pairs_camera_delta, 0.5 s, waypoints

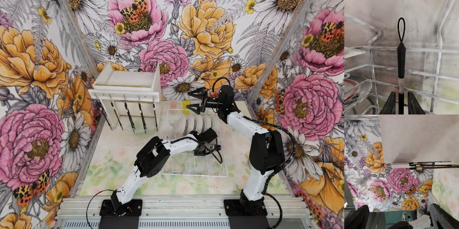R 88 -74 778, -99 -11 10, 0 67 74, 87. L 173 210 916, 20 34 92, -5 94 -33, 17. Camera 873, 0 -65 -76

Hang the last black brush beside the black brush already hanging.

R: position x=+0 y=+0 z=+0 grip=-1 | L: position x=+1 y=-5 z=-9 rotation rx=+0.9 ry=+1.1 rz=-1.0 grip=-17
